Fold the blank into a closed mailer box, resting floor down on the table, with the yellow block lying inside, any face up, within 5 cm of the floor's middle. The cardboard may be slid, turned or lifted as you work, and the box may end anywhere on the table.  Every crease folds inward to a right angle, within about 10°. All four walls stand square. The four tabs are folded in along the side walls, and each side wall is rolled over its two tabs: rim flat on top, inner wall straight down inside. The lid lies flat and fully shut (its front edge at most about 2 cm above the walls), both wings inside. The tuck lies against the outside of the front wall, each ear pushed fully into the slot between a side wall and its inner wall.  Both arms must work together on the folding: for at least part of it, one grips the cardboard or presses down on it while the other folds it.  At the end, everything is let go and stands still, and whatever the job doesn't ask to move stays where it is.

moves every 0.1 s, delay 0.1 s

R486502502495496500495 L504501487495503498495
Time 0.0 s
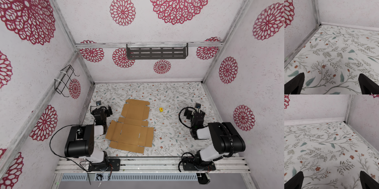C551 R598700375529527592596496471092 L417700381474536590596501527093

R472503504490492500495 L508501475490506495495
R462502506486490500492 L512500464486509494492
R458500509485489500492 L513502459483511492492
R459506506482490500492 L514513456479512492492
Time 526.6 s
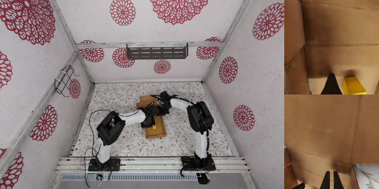C551 R527718371463593503592537513015 L510721348515598515598482514000

R516440504505501500500 L492514496499500505500
R514447503505501500500 L492513496499500505500
R514457497503500499507 L492513496499500506500
R514465493503500497507 L492513495499500506500
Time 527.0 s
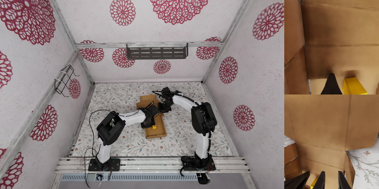C551 R531709372466594504593533513024 L510722349516598515597482514000

R514468492503500497500 L492513496499500506500
R510468496504501499500 L491513496499500506500
R508468496504501500500 L491513497499500506500
R508470496504500500500 L491513496499500506500
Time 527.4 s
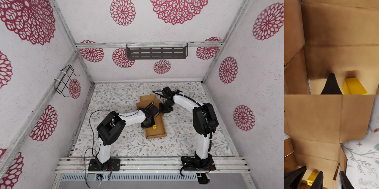C551 R534707370471596503595528514029 L510722348516598515598482514000

R508470495503500500500 L491513496499500505500
R509470494504500499500 L491512497499500505500
R508470494504500499500 L491512496499500505500
R506471496504500501500 L492512496499500505500
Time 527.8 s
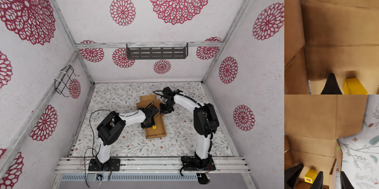C551 R536707368475597502596524514029 L510722348515598515598482514000

R504473497504501502500 L492512496499500505500
R502474498504501503500 L492512496499500505500
R501475498504501503500 L492512496499500505500
R501475498503501503500 L492512496499500505500
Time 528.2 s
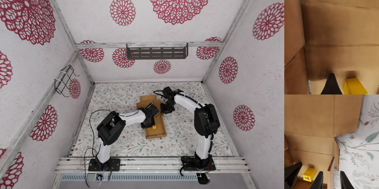C551 R537706368477597502596523514029 L510722348515598515598483514000

R501475498503501503500 L492511496499500505500
R501475498503501503500 L492511497499500505500
R501475499504501504500 L492510497499500505500
R500475500504501504500 L492510497499500505500
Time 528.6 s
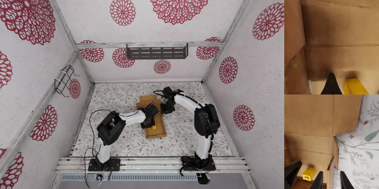C551 R537706367477597502596522514029 L510722348515598515598483514000

R500475500504501504500 L492510498499500505500
R500475500504501504500 L491510498499499505500
R500475500504501504500 L491510498499499505500
R500475500504501504500 L492510498499500505500
R500475499504501504500 L492510497499500505500
R499475499504501504500 L492510498499500505500
R499477500503500504500 L492510498499500505500
R500482499502501503500 L492510498499499505500
R500484499502501503500 L492510498499500505500
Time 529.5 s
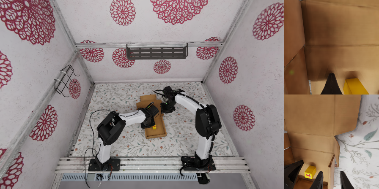C551 R537704367477597504596523515029 L510722348515598515598483514000

R499484500502501503500 L492510498499500505500
R499484500502501503500 L492510498499500505500
R499484500502501503500 L492510497499500505500
R499483500502501503500 L492510498499500505500
R499483500502501503500 L492510498499499505500
R499484501502501503500 L492510498499499505500
R499485502502501503500 L492510497499500505500
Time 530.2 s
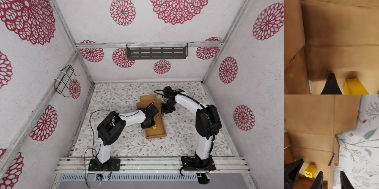C551 R537703367477597503596523514029 L510722348515598515598483513000

R498486502502501503500 L492510498499500505500
R498485502503501503500 L492510498499500505500
R498486502503501503500 L492510497499499504500
R498486502503501503500 L492510497499499504500
R498486502502501503500 L492510497499499504500
R498487502502501503500 L492510497499500504500
R498487502502501503500 L492510497499500504500
R498487502502501503500 L492510497499500504500
R498487502502501503500 L492510497499500504500
R498487502502501503500 L492510497499499504500
R498487502502500503500 L492510497499500504500
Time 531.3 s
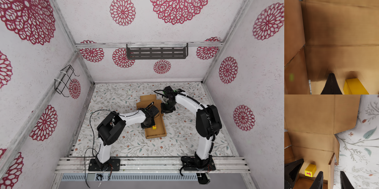C551 R537702367476597504596523515029 L510722348515598516598483513000

R499489502502501503500 L492510497499500504500
R499494502 L492510497499500504500
R500498501 L493510497499500504500
L493510497499500504500
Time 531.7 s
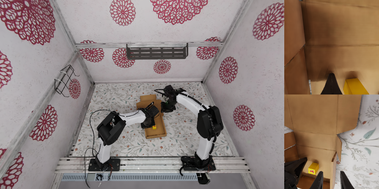C551 R537699367474597506596524515029 L510722348515598516598483513000

L492510497499500504500
L492512497499499504500
L492514497499500504500
L490514497499500504500
L488514497499500504500
L487514496499500504500
L485514495498500505500
L483514495498500505500
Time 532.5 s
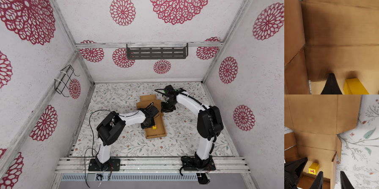C551 R537699367474596505596525514029 L510722348516597516598482513000

L481515494498500505500
L480515494497500506500
L478515494497500506500
L476515494496499507500
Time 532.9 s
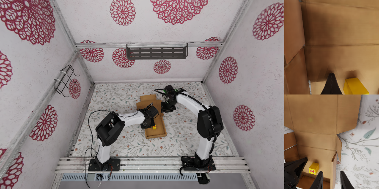C551 R537699367474596505596525514029 L510722348517597518597480512000

L474515494496499507500
L472515493496499507500
L470516493495499508500
L470516493495499508500
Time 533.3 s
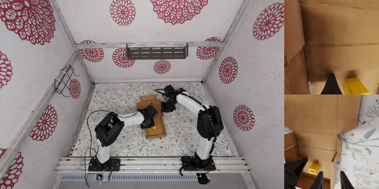C551 R537699367474596506596525514029 L510722348520596519597478511000

L471516493495498509500
L471516492495498510500
L471516493495498511500
L471516492495498511500
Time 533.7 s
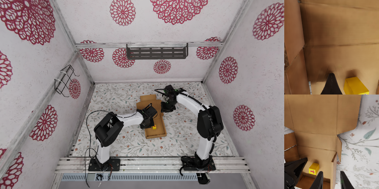C551 R537699367474596506596525514029 L510722348521596519597477511000

L471516492495498511500
L471516493495498511500
L471515493495498511500
L471516493495498511500
L471516492495498511500
L471516492495498511500
L471516492495498511500
L471516493495498511500
L500500500500500500500
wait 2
L498501500
R508502492500500505495 L498501499
R514504484500500511495 L498501499
R520504478499500516492 L498501500
R517500480501499520492 L498501500
R507504484503497521492 L498501500
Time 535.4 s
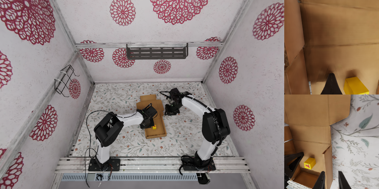C551 R544702361466594504594534509021 L510722348521596519597477511000

R500511485502496520492 L498501499
R496515487501495519493 L498501499
R496516489501495519494 L498501500
R497515489502496519495 L498501499
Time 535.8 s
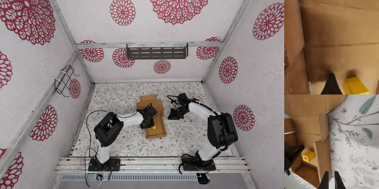C551 R547706355450587503587550507010 L510722348521596519597477511000

R498514488502496519495 L498501500
R493512492503496515495 L498501500
R489510497504496510500 L498501499
R486511500504496506500 L498501500
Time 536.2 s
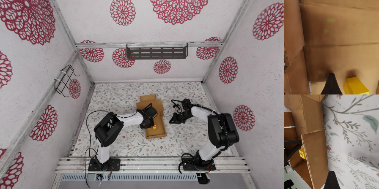C551 R549712351438579502579561506000 L510722348521596519597477511000

R487515500503497504500 L498501500
R489513498501497503506 L498501499
R489515496499498503500 L498501500
R490514496499498502500 L498501500
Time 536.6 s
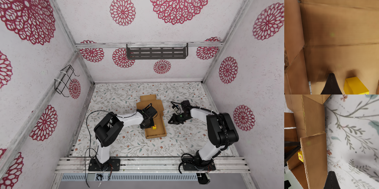C551 R547715352436577505577563510000 L510722348521596519597477511000

R490515495498498502500 L498501500
R491513495497498502500 L498501499
R491512496497499502500 L498501499
R490511495497499501500 L498501500
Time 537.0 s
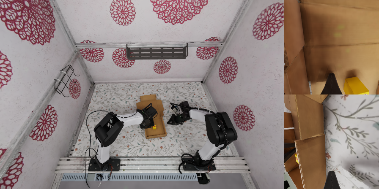C551 R546717352436576506577563511000 L510722348521596519597477511000

R489512493497498501500 L498501499
R489512493497498501500 L498501500
R492511494497499501500 L498501499
R494510494497499501500 L498501499
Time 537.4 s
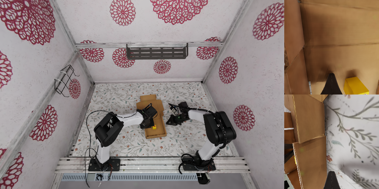C551 R544718352435576506576564511000 L510722348521596519597477511000

R495508495497499501500 L498501500
R495508495497498501500 L498501499
R495508494497498500500 L498501500
R496507494497498500500 L498501500
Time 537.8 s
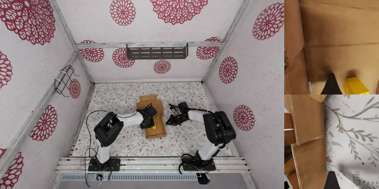C551 R543719352435576506576564511000 L510722348521596519597477511000

R495507494497498501500 L498501500
R496507494497498501500 L498501499
R496507494497498500500 L498501499
R496507494497498500500 L498501500
R496507494497498500500 L498501500
R496507494497498500500 L498501499
R496507494497498501500 L498501499
R497506495 L498501500
R498503497 L498501500
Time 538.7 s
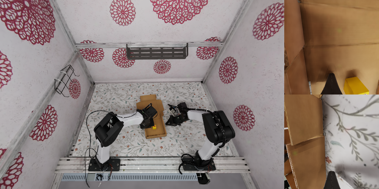C551 R543720351435576504576564510000 L510722348521596519597477511000

R498501498 L498501500
R498501498 L498501499
R498501498 L498501499
R498501498 L498501500
R498501498 L498501500
R499501498 L498501499
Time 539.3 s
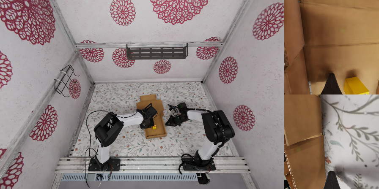C551 R543721351435576503576565510000 L510722348521596519597477511000

L498501499
L498501499
L498501500
R497501498 L498502500
R495501498 L498503499
R494501499 L498503500
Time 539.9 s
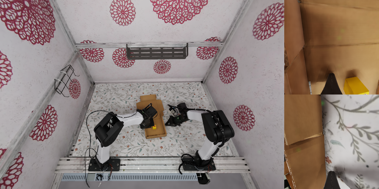C551 R542721350434575503575565510000 L510722348521596519597477511000

R494500500 L498504499
R494500500 L498505499
R494501499 L498506499
R494501499 L496506499
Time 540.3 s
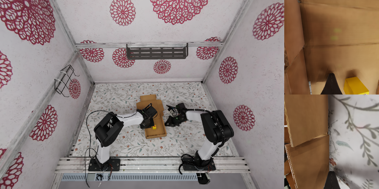C551 R540721350434575502575565512000 L510722348521596519597477511000

R495500500 L494506499
R495500502 L492506499
R494500502 L491506498
R493499501 L489507498
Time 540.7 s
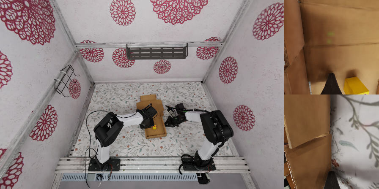C551 R539721349434575502575565510000 L510722348522596519597476511000

R491499501 L487507498
R489498500 L486507497
R488498500 L484508497498500502500
R488498499 L484508496498500503500
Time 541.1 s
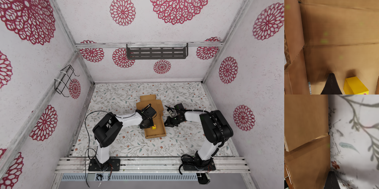C551 R538721350435576503576564510000 L509722349523595521596475510000

R487498498 L484508495497500503500
R487498498 L483509494497500503500
R487498497 L483509494497500503500
R489498497 L485509494497500503500
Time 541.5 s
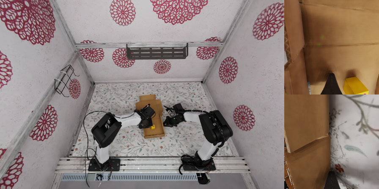C551 R536721350436576504576564510000 L508722349523595521596474510000

R491498497 L487509493496500503500
R493498497 L488509493496500503500
R493498497 L488509493496500503500
R494498497 L489509493496500503500
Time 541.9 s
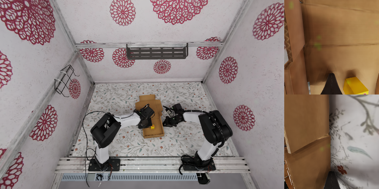C551 R535721350436576504576564509000 L507722349523595522596474510000

R494498497 L489509493496500503500
R494498497 L489509493496500503500
R494498497 L489509493496500503500
R494498497 L489509493496500503500
R495498497 L490508493496500503500
R495498497 L490509493496500503500
R495498497 L490509493496500503500
R495498497 L490509493496500503500
R494498497 L490509493496500503500
R495498497 L491510494496500503500
R495498497 L492512495496500503500
R495498497 L494514496496500503500
R495498497 L496516497496500503500
R495498497 L496516497496500503500
R495498498 L495516497496500503500
R495498497 L495516497496500503500
